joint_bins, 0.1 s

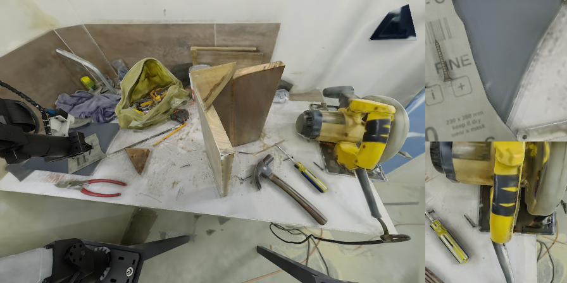R joints -13 78 98 -83 -7 -12, 279 -356 314, 46 1 -89, 0 -100 -1, 93. L joints 34 86 47 -23 7 9, 295 489 73, 45 17 -88, 39 -92 3, 2. Camera 112 12 457, 53 11 -84, 11 -99 -6

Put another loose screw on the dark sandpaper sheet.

128 128 128 128 128 128 255 127 135 124 139 123 118 0
